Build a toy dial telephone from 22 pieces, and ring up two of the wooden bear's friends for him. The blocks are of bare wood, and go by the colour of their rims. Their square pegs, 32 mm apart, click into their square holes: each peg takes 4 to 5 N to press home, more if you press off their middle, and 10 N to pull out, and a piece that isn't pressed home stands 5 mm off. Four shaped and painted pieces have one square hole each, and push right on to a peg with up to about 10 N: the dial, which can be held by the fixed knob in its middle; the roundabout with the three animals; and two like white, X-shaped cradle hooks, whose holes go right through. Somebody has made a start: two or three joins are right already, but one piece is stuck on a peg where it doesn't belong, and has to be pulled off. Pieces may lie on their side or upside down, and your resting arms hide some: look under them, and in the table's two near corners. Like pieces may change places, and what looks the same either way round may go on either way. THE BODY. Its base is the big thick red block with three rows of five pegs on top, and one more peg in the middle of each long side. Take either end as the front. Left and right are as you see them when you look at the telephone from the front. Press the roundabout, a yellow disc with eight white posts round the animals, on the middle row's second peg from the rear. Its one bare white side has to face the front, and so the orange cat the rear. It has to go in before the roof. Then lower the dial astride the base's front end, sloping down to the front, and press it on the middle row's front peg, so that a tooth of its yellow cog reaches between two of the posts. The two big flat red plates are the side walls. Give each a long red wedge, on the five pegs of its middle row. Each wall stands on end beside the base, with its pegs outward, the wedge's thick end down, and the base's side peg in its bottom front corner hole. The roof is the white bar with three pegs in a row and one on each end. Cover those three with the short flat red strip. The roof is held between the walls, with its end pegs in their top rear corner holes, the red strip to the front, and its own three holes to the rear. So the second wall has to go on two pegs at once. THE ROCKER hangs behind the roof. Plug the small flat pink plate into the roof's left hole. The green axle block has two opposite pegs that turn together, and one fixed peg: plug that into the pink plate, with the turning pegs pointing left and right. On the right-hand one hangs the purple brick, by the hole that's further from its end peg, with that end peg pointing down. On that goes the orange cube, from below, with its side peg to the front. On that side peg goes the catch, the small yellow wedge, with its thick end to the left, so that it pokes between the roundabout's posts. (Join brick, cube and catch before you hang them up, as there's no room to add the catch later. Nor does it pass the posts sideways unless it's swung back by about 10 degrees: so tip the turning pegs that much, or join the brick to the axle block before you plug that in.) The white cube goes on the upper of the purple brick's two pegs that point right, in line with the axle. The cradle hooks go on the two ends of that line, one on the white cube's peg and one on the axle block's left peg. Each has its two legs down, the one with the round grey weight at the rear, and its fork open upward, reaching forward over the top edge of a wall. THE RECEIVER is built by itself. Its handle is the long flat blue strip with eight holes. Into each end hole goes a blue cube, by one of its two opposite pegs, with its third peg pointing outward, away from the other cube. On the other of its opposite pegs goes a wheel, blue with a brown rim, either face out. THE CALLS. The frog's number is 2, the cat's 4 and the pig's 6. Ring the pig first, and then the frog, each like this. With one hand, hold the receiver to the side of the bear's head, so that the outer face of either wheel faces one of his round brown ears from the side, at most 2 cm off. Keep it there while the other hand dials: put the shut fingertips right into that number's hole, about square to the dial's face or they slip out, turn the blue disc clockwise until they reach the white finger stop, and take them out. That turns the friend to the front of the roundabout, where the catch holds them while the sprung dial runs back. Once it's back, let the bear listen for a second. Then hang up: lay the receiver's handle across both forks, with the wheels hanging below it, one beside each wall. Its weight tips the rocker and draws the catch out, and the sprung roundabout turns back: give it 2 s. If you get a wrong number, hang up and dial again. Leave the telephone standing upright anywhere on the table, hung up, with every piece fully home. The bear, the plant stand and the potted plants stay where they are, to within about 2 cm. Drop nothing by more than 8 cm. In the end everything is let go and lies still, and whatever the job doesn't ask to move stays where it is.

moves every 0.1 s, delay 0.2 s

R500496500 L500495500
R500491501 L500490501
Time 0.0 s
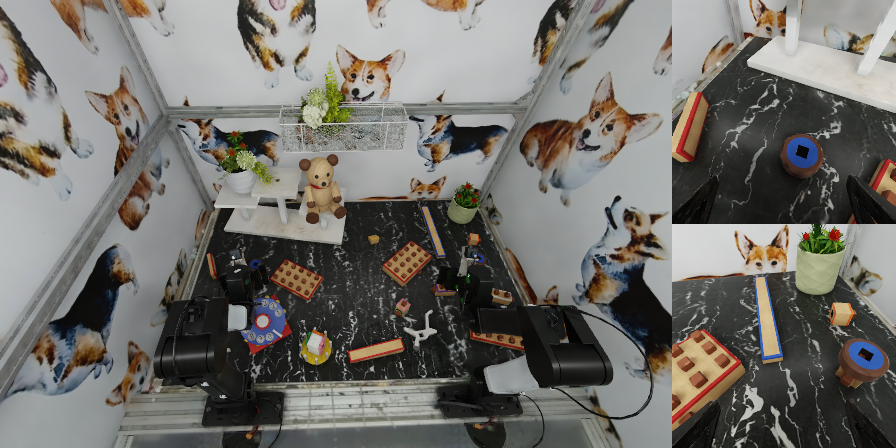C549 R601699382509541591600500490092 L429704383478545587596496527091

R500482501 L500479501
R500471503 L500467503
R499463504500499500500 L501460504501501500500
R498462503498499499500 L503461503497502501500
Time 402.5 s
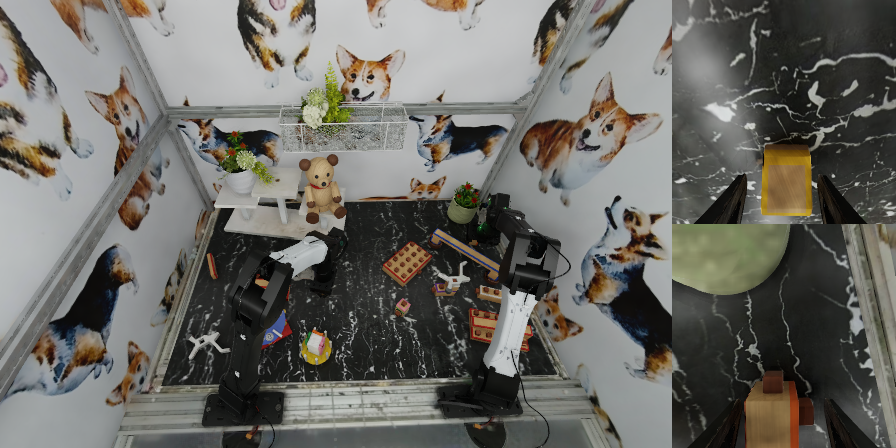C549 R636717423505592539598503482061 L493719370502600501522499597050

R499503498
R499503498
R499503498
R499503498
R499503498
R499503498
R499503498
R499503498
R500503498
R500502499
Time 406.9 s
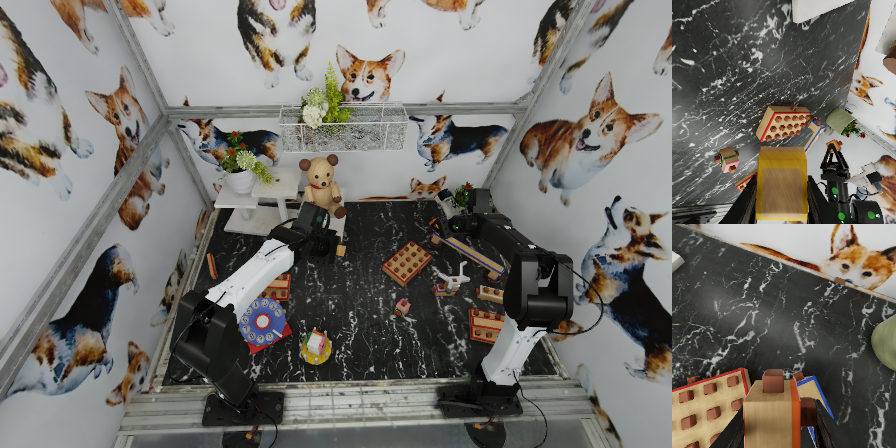C549 R590687416470573562589498545042 L505674380552574543521440578031

R455452496527476498490 L513463506517507489490
R456452494528477499490 L513474508514506491490
R457452492528477499490 L513482508511504493490
R458453488528477499490 L510485506509504494490
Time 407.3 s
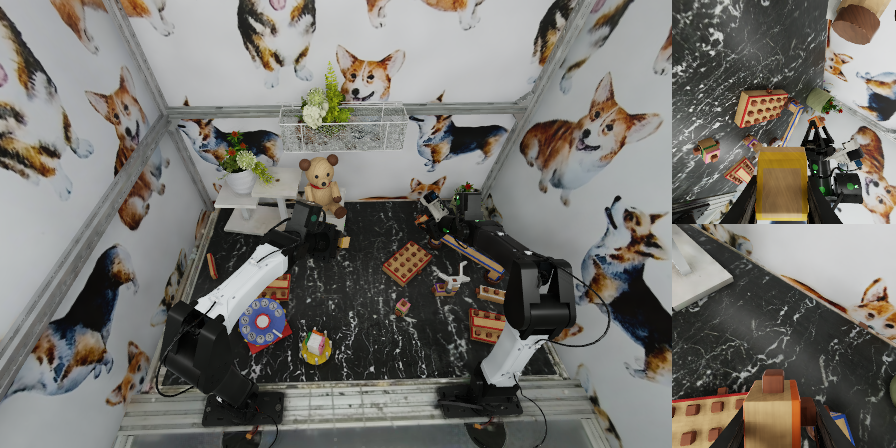C549 R575681414456561566576487564042 L508664381562561549518427566031

R458452487528477499490 L508487504508504495490
R459452484529477500490 L506489503506503496490
R459453482529478500490 L507490502506503496490
R460455480529478500490 L506491502506503496490
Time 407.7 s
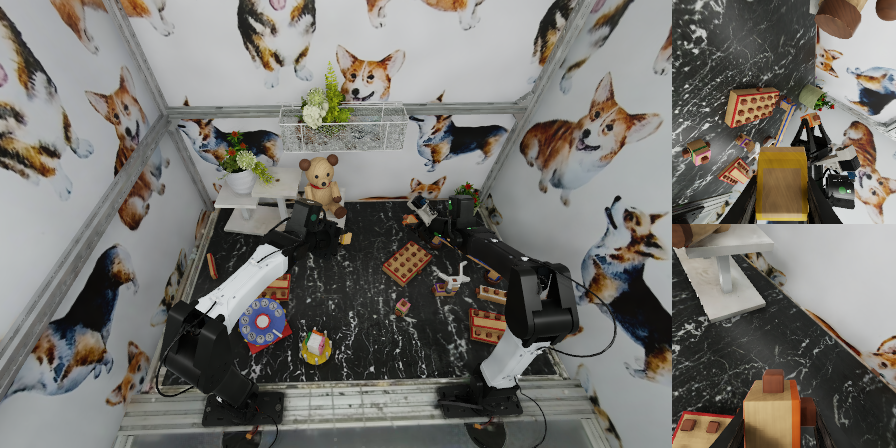C549 R562676410442550565562475575042 L509662382564557551517425563031

R460456479529478500490 L505491502505503496490
R461457478530479500490 L505491502505503497490
R462459476530479501490 L506491502505503497490
R463461475530479501490 L506491501505503497490
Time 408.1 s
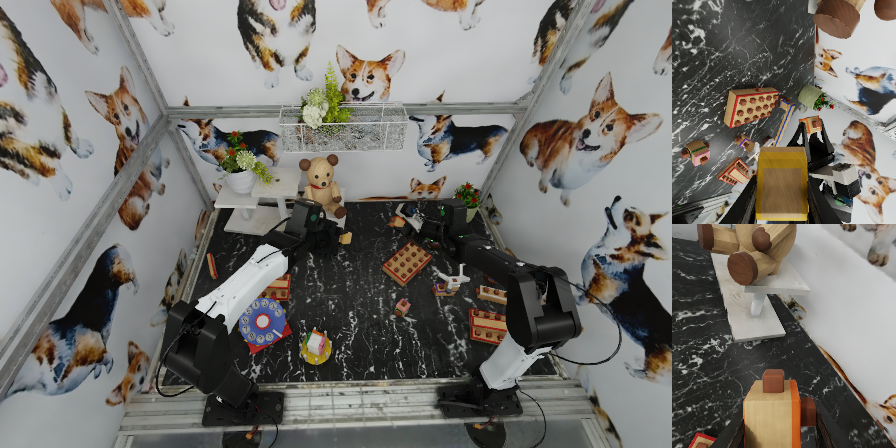C549 R551672405431540560548462579042 L509662382564557551517424563031

R464462475530479502490 L505490502505503496490
R462467478531480502490 L505489502505503496490
R461474480530481502490 L505489502505503496490
R472479486524486502490 L506490501505503496490
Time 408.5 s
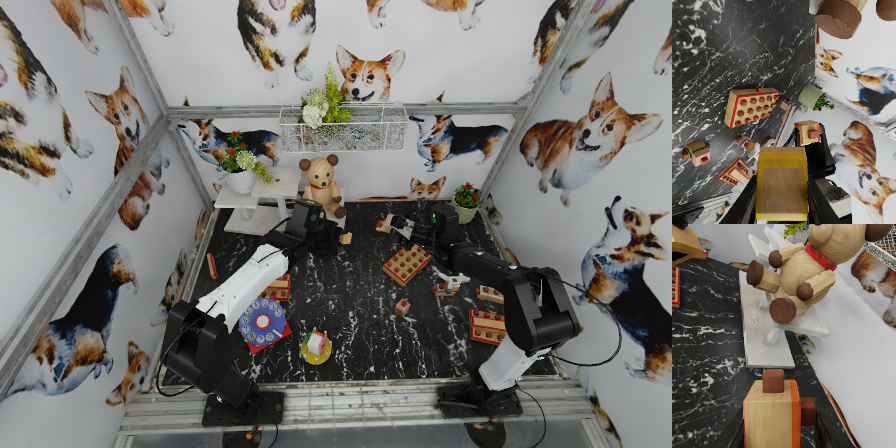C549 R538668397419528551530445578042 L510662382564557551517424563031

R476490491520488502490 L506489501506503496490
R480495493517490502490 L506490501506503496490
R480496494516491502490 L505490501505503496490
R485494494513493502490 L505490501505503497490
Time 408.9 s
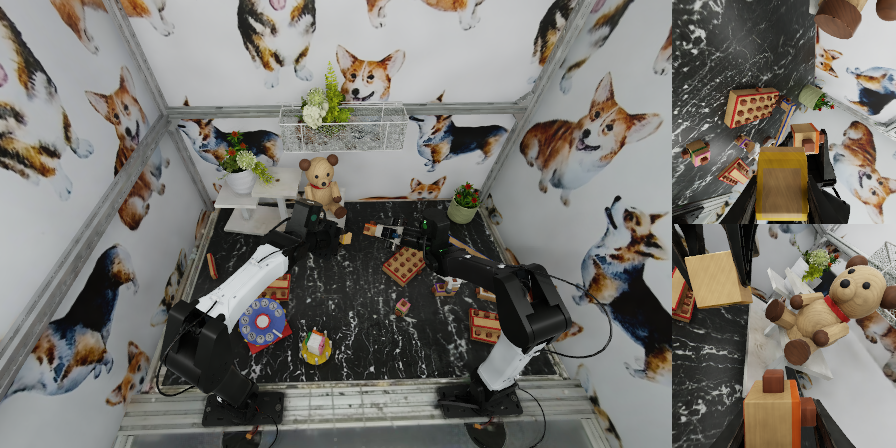C549 R529666392412518543520431570042 L510662382564557551517424563031

R487490493513494502490 L505489501505503497490
R490489494512495502490 L505489501505503496490
R489491493511495502490 L505489501505503496490
R490494493509496501490 L505489501505503497490
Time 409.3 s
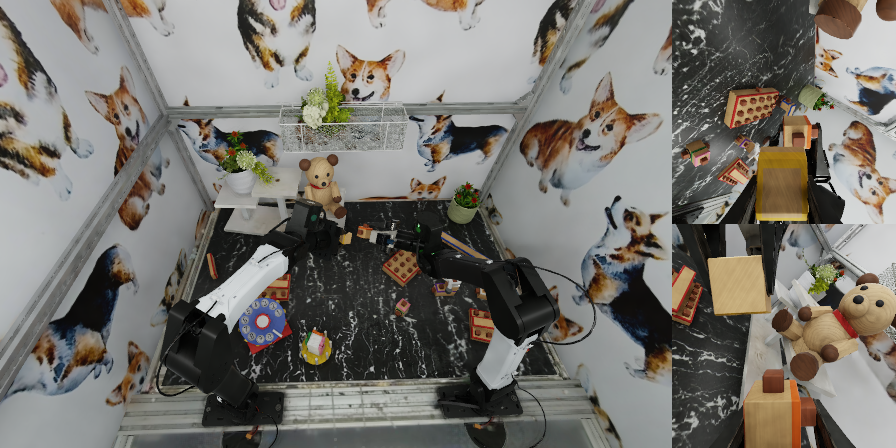C549 R524668391409514539517426565042 L510662382564557551517424563031

R492494494508496501490 L505489501505503497490
R494491494507497501490 L505489501505503496490
R494489494506498501490 L505489501505503496490
R494488493505499501490 L505489501505503497490
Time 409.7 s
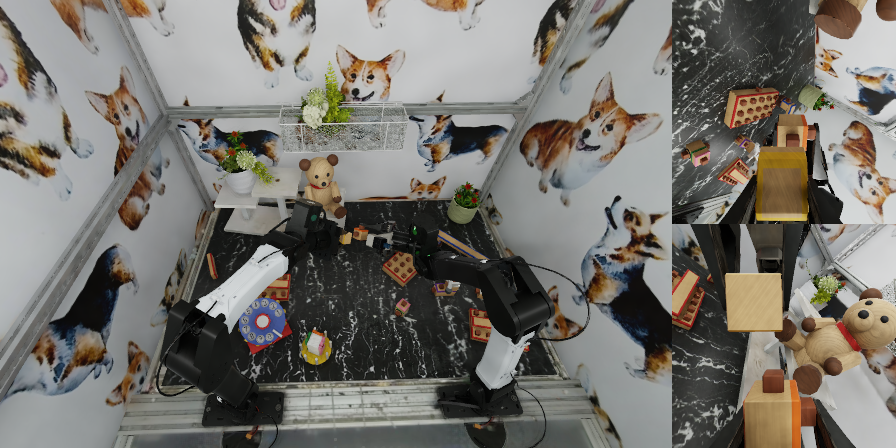C549 R521669390408512537515423562042 L510662382564557551517424563031

R496488495505499501490 L505489501505503497490
R499488497505500501490 L505489501505503496490
R502488499505501501490 L505489501505503496490
R502488499505501501490 L505489501505503496490
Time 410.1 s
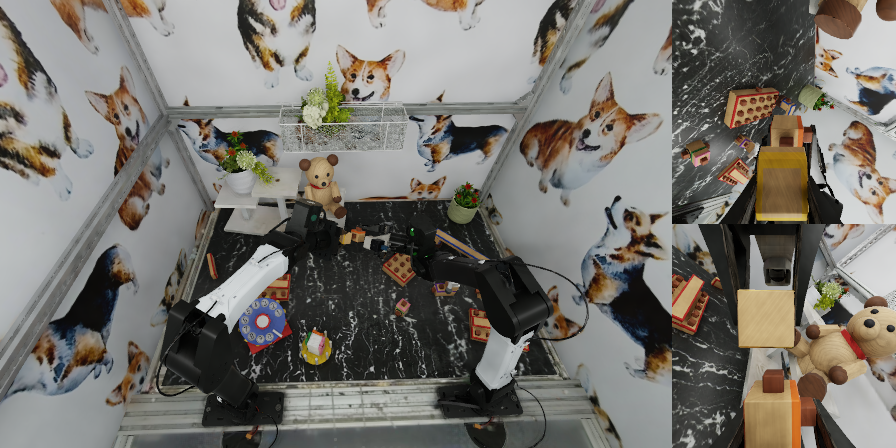C549 R519668388407512535513423562042 L510662382564557551517424563031

R502488499505501501490 L505489501505503497490
R502488499505500501490 L505489501505503497490
R502488499505500501490 L505490501505503497490
R502488499505500501490 L504490501505503497490
R502488499505501501490 L504490501505503497490
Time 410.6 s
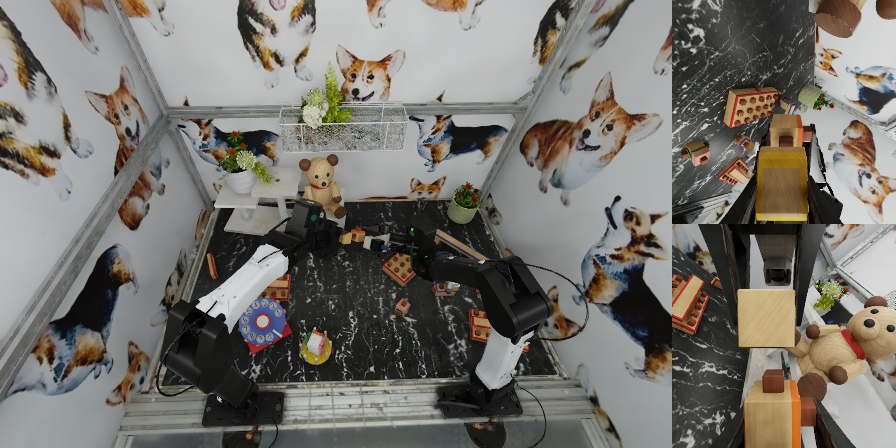C549 R519668388407512535514423562042 L510662382564557551517424563031

R502488499505501501490 L504490501505503497490
R502488499504501501490 L504491501505503497490
R502488499504500501490 L504491501505502497490
R502489499504500501490 L504491501505502498490
R502488499504500501490 L504492501505502498490
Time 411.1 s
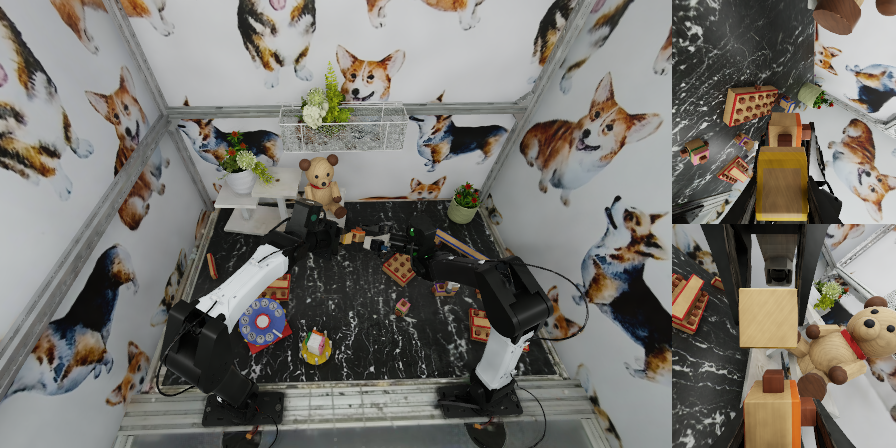C549 R519669388407512535513423562042 L510662382565556551517424563031

R502488499504501501490 L503492501505502498490
R502489499504501501490 L502492501505502498490
R502488499504501501490 L503492501504502498490
R502488499504500501490 L503492501504502498490
R502488499504500501490 L503492501504502498490
R502488499504500501490 L503492501504502498490
R502488499504501501490 L503492501504502498490
R502488499504501501490 L503492501504502498490
R502489499504501501490 L502493501504501498490
R502489499504500501490 L501495500503501499490
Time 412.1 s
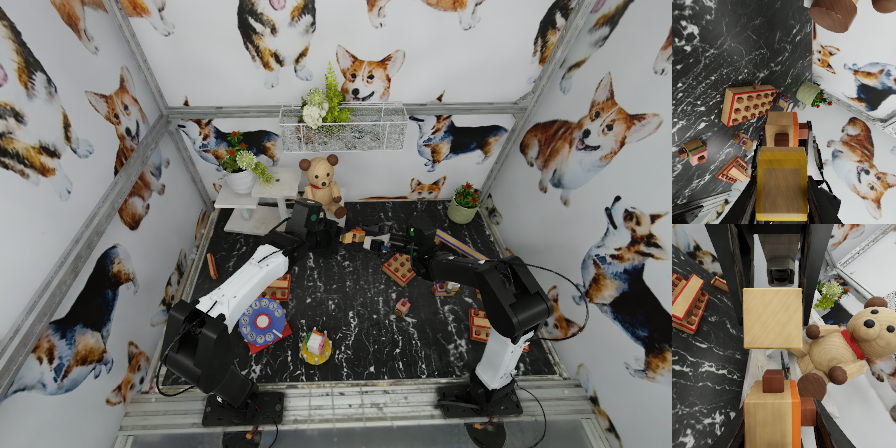C549 R519669388407512535513423562042 L510661383566555551517423561031

R502489499504500501490 L501497499
R502489498504500501490 L500497499
R501489498504500501490 L500497499
R501489499504501501490 L499497499
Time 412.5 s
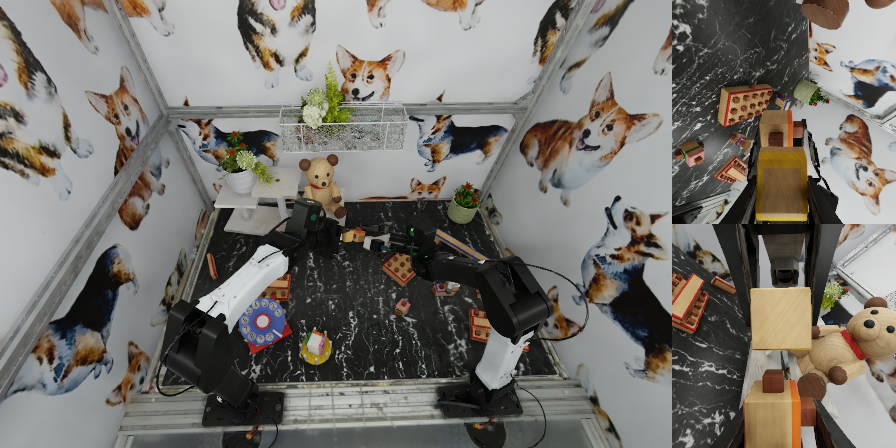C549 R519669388407512535513422562043 L511660383567554552517422560031

R502489499503501501490 L500497499
R502489499503501502490 L500497499
R502488499503500502490 L500497499
R502489499503500502490 L500497499
R502489499503500501490 L500497499
R501489499503501501490 L500497499
R501489499503501501490 L499497499
R502489499503501501490 L500497499
R502489499503500501490 L500498499
R502489499503500501490 L500498498
R502489499503500501490 L499498499
R501489499503500501490 L499498499
R501489499503501501490 L499497499
R501489498503501501490 L500497498
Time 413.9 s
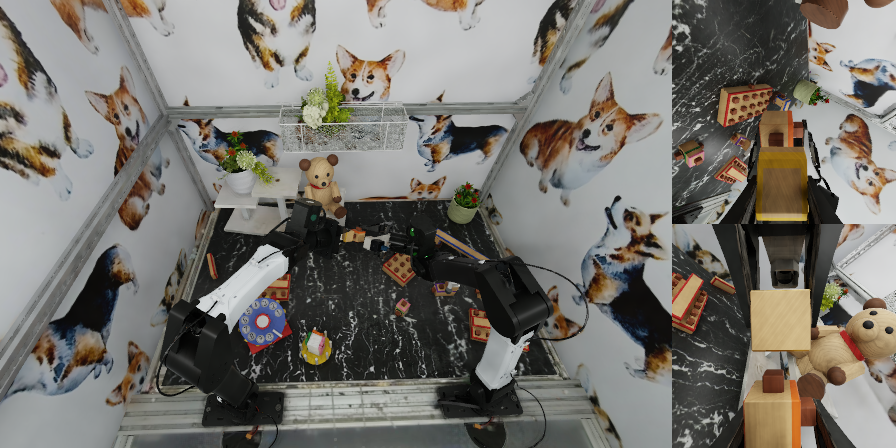C549 R519668388407511535513422561043 L511660383567553552517421559031

R501490499503501501490 L500497498
R502490499 L500497498
R502492499 L499497499
R502492499 L499496499
R501492499 L499496499
R501492499 L500497499
R502492499 L500496499
R502492499 L500496499
R502492499 L499496499
R501492499 L499496499
R501492499 L499497499
R501493499 L500496499
R501494499 L500497499
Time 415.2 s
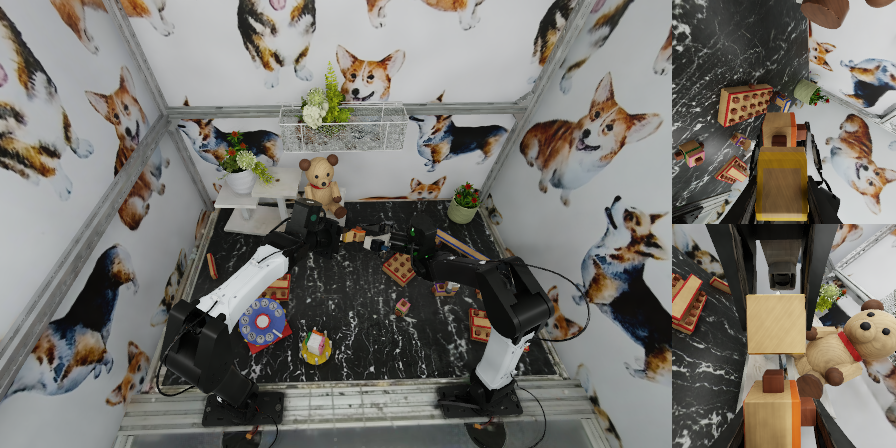C549 R519668388407511535514422561043 L511661383567554552517421560031

R501494499 L500496499
R501494499 L499496499
R501495499 L499497499
R501496500 L500496499
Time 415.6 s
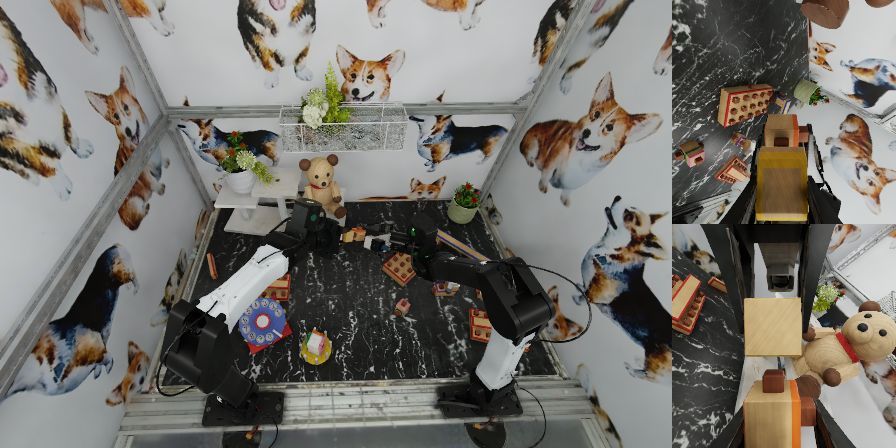C549 R519667388407511535514421560043 L511661383567553552517421559031

R501497500 L500496499
R501497500 L500496499
R500497499 L499497499
R500497499 L499496499
R500497499 L499496499
R501497500 L500496499
R501497500 L500496499
R501497500 L500496499
R500497499 L500497499
R500497499 L499496499
R500498500 L499497499
L499497499
L500497499
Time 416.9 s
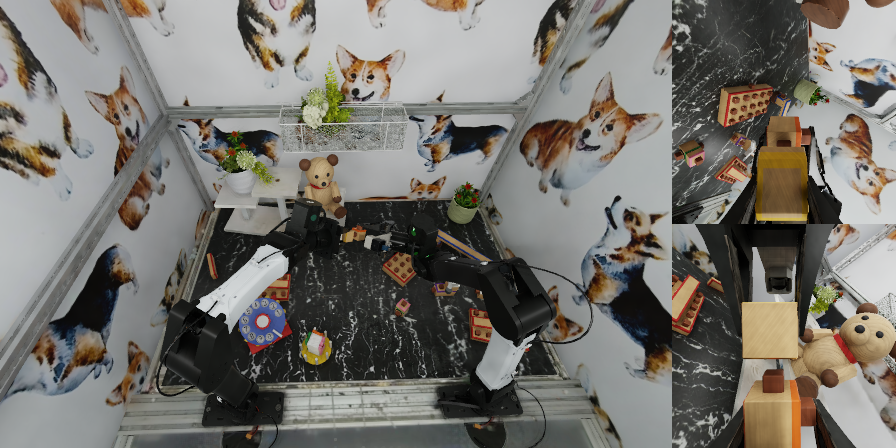C549 R519666388407510536514421559043 L511661383567553552517421559031

L500497499
L500497499
L499497499
L499497499
L499497499
L500497499
L500497499
L499498499
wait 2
L502500500500501499490
L506503502500502498490
L508504503500503498490
L507504503
L505506504
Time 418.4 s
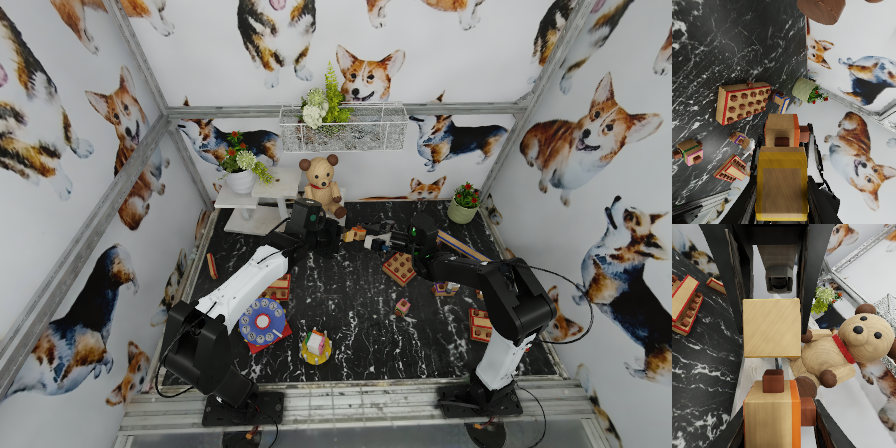C549 R519666388407510536514420559043 L511659383568552552516420558031

L503508504
L503508504
L503509504
L503509504
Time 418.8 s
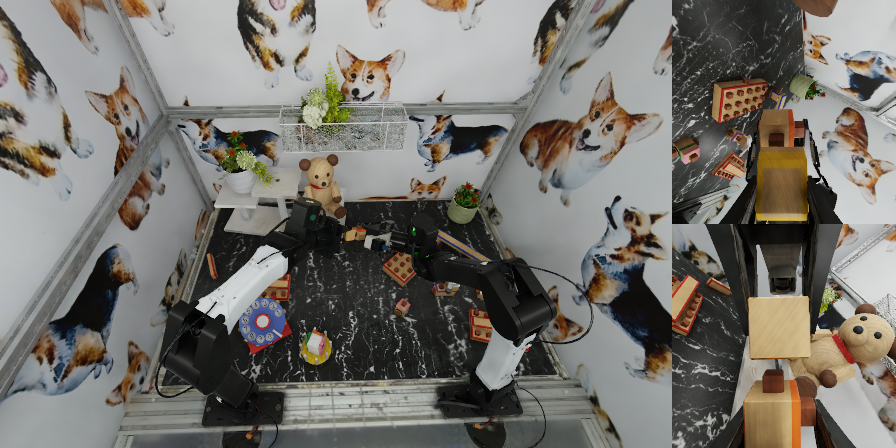C549 R519666388407510536514420559043 L512658383569550551516420557031

L502509504
L502509504
L502509504
L502509504
L502509504
L502508503
L502503502
hold
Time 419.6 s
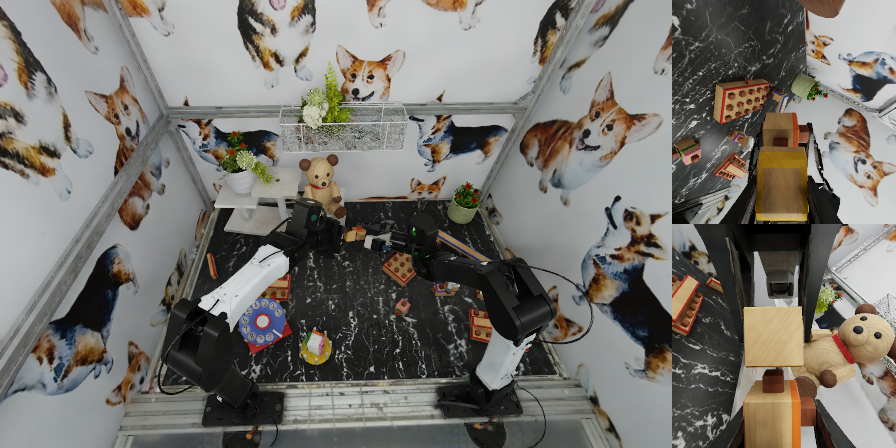C549 R519666388407510536514420559043 L513660383569551551516420558031

L501498501
hold
L500498501
L500498501
L501498501
L501498501
L501498501
L500498501
L500498501
L500498501
L501498501
hold
L501497501
L500497502
L500497502
L501496502
L501497501
L500497501
L500496501
L500497501
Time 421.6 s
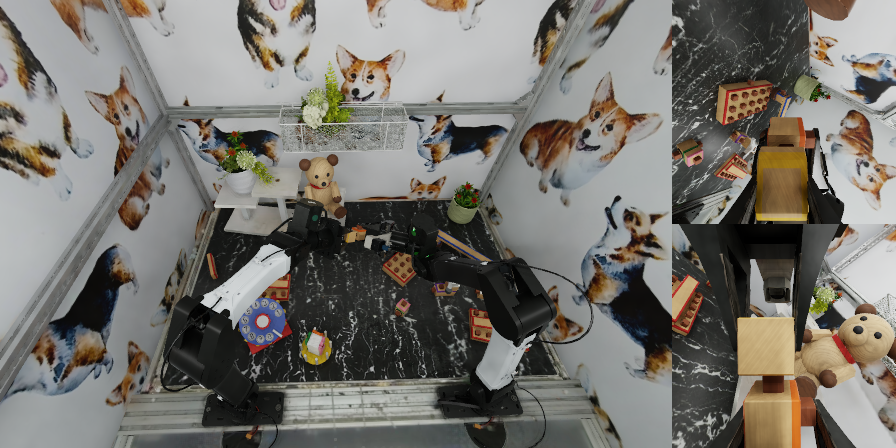C549 R519666388407510536514420559043 L513662384569552550517421559031

L501496500
L500496501
L500497501
L500497501
L501497500
L501496500
L500497501
L500497501
L500496501
L500497500
L500497501
L500497501
L500497500
L501497500
L501497500
L500497501
L500497501
L500497501
L500497500
L500497501
L500497501
L500497500
L501497500
L501497500
L500497501
L500497501
L500497501
L500497500
L500497501
L500497501
L500497501
L500497500
L500497500
L500497500
L500497500
L500497500
L500497500
L500497500
L500497500
L500497501
L500497500
L500497500
L500497500
L500497500
L500497500
L500497500
L500497500
L500497500
L500498500
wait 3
L501500501
L503501502
L505503504
L506505505
L505506505
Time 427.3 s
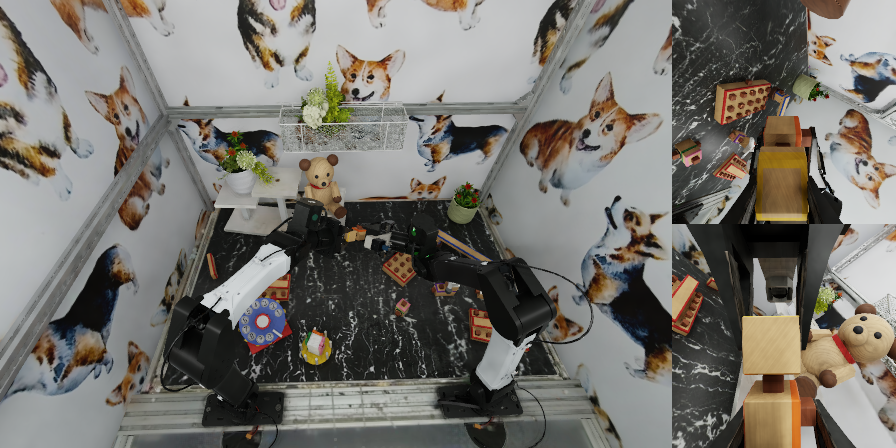C549 R519666388407510536514420559043 L513661384569552550517421559031

L504508504
L502508504
L502507503
L502507503
